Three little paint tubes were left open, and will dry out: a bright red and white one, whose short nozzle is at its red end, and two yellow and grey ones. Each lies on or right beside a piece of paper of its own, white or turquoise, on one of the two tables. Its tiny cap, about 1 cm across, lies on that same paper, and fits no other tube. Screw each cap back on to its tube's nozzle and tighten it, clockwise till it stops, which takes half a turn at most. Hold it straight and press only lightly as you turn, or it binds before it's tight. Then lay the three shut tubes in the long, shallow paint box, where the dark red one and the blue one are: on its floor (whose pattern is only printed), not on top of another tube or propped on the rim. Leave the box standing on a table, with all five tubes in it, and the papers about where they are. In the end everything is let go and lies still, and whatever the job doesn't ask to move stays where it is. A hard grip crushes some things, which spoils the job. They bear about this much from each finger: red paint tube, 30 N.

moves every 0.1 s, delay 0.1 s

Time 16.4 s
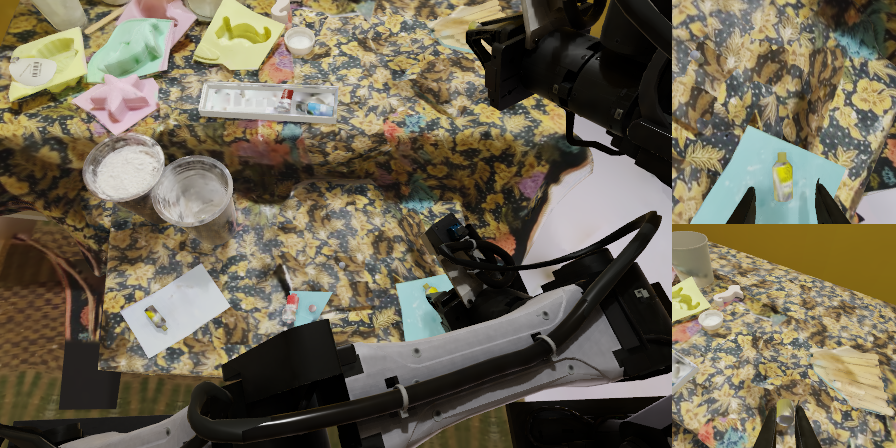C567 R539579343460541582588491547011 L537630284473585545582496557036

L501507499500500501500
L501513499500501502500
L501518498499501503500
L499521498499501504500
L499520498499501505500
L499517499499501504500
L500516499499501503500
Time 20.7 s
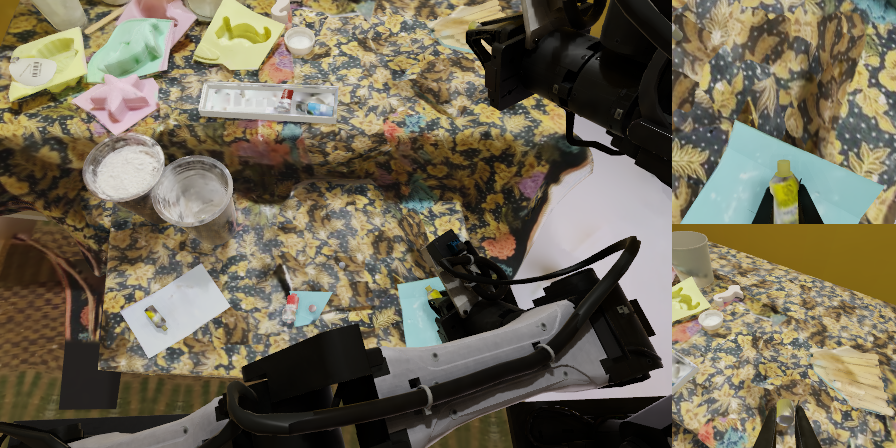C567 R539579343460541582588491547011 L538639282470585544583501555013

L501487502502500498500
L501491503503500499500
L500494503
L500497503
L500497503
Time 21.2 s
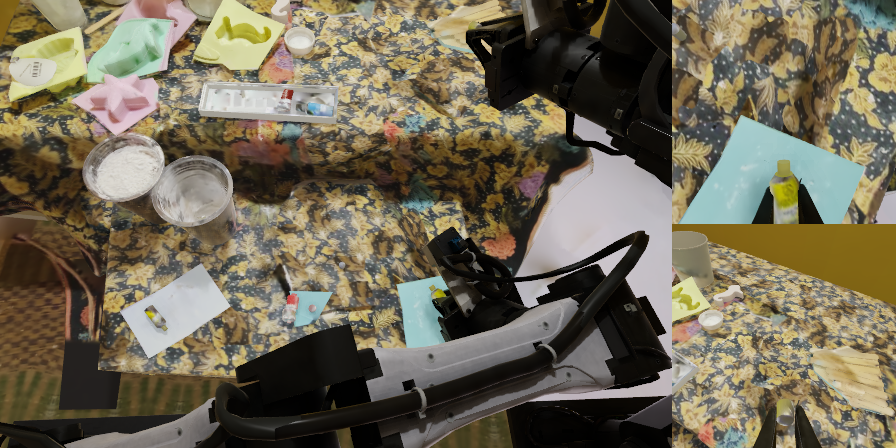C567 R539579343460541582588491547011 L539637283472585544583499555013

L500497503
L500498502
hold
hold
hold
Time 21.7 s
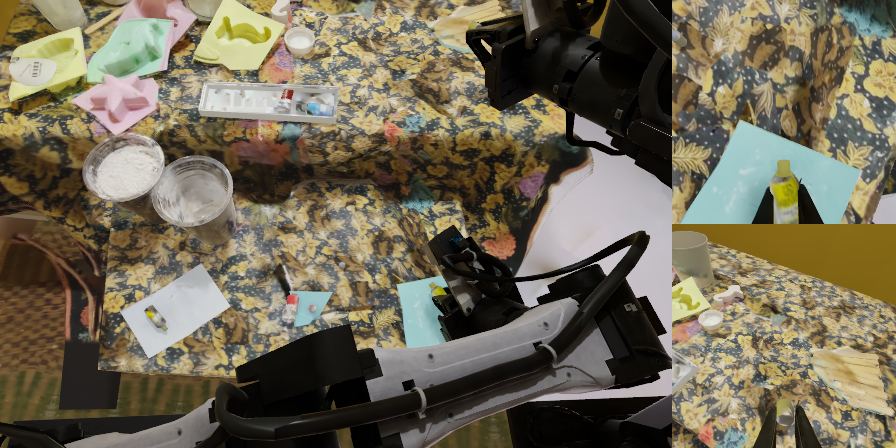C567 R539579343460541582588491547011 L539636283472584546583498555013

hold
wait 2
L498493501497502500500
L497484502494504501500
L494479506490511500500
L493479512486516498500
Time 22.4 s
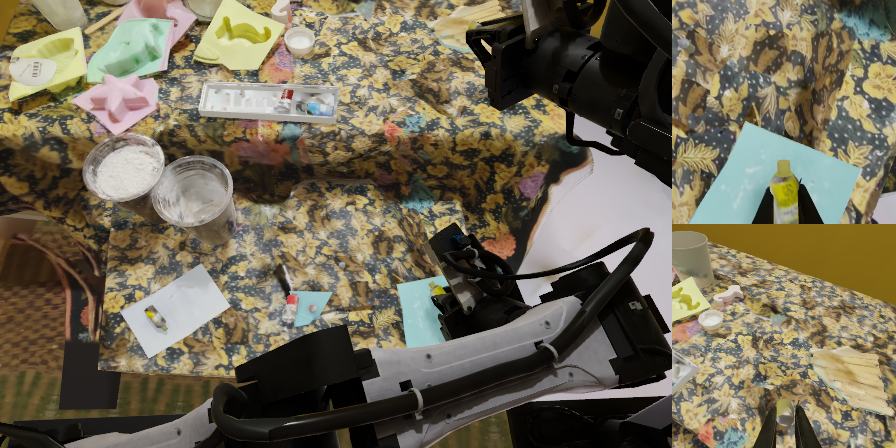C567 R539579343460541582588491547011 L538632283473585544585500553013

L486482515484520499500
L482489513483523501500
L480495509483526501500
L480497506483528500500
L478495506484529499500
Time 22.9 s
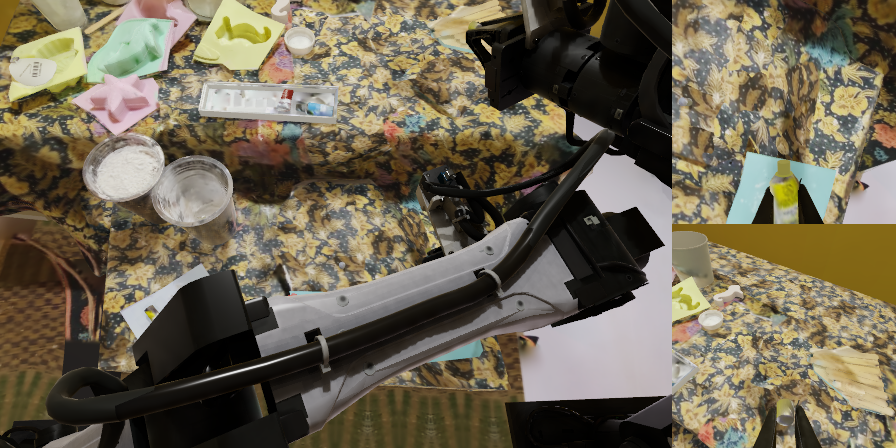C567 R539579343460541582588491547011 L533622292489593535595499532013

L478493507485529497500
L476494507486530496500
L475495506487530496500
L473496505487530495500
L473496505487531494500
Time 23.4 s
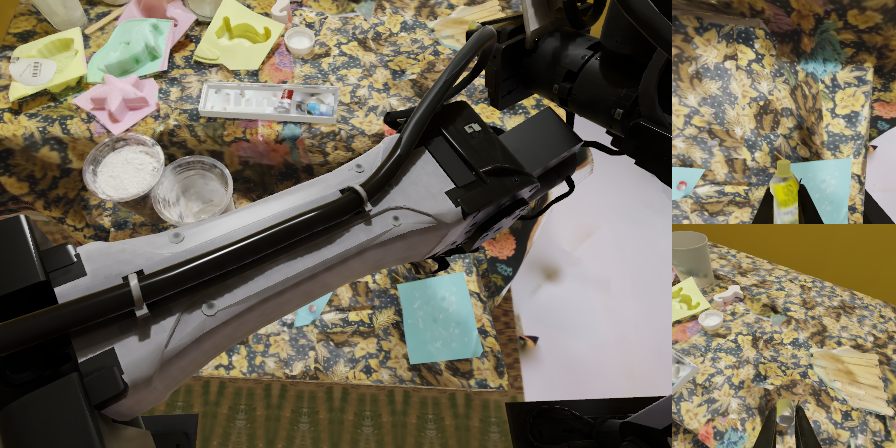C567 R539579343460541582588491547011 L522615298506597524600492504013

R490505499504499502500 L472496504487531493500
R480510498508498503500 L472496504488531492500
R472525490507492505500 L472497502489531491500
R470539484503487506500 L472498500489531490500
R480534486499489504500 L481502494490525493500
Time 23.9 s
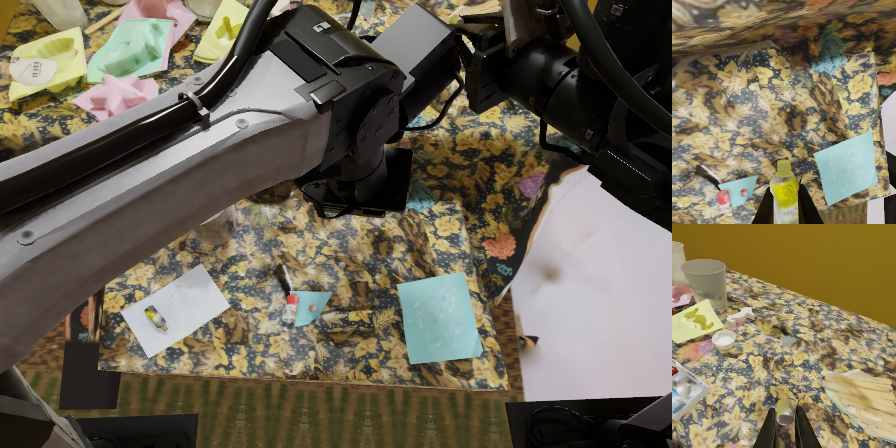C567 R532580344453525585586490551011 L508608305521597510596482477013

R476531479498485505500 L481503493490525491500
R472526474500481507500 L477502494490526489500
R476524477498483505500 L483503493492521490500
R476530472496481504500 L482501495493520488500
R475526467498479506500 L480501492492522486500
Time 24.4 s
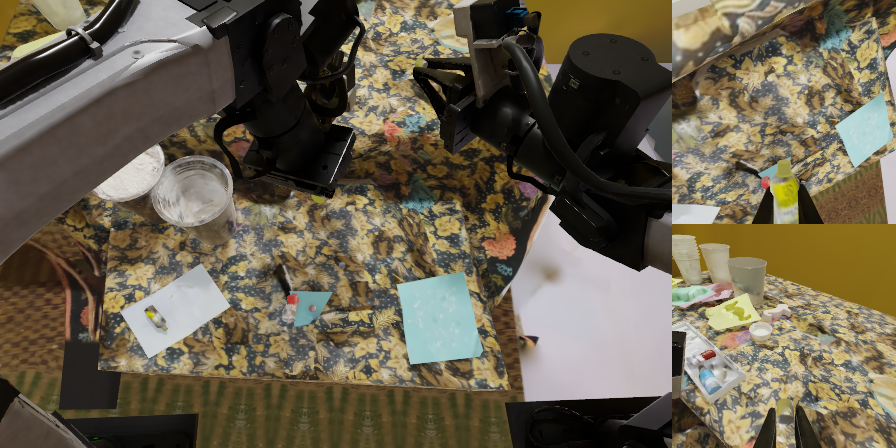C567 R524588338437519575576494565011 L497606307530595497587472459013

R479523469498482505500 L485502491493520488500
R479526465496481504500 L485501493495519486500
R478524461497480505500 L485500491496519484500
R480523463497482504500 L488501490496518484500
R481526459496482503500 L494500489498517484500
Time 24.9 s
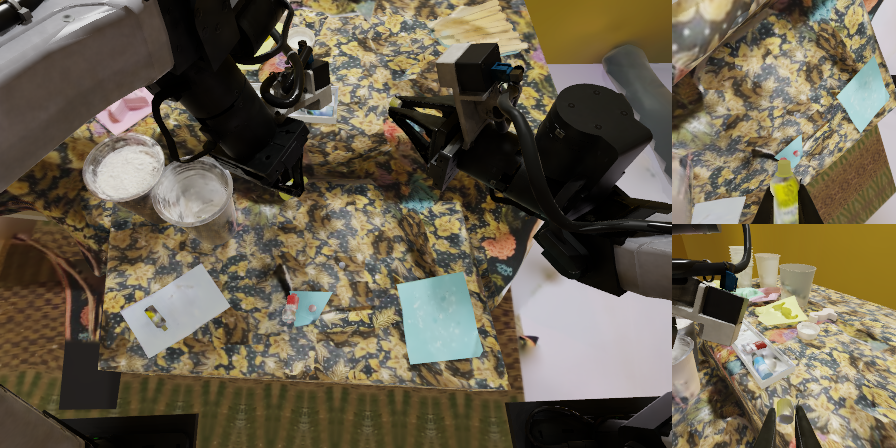C567 R516594327421512560560497580011 L487605307540591486574459446013

R482524456497482504500 L502500485499518484500
R482524454497481504500 L504499482499518485500
R481525453497484503500 L504500486504524486500
R481523453497486502500 L505502490509529486500
R481521455497489502500 L505503492513532487500
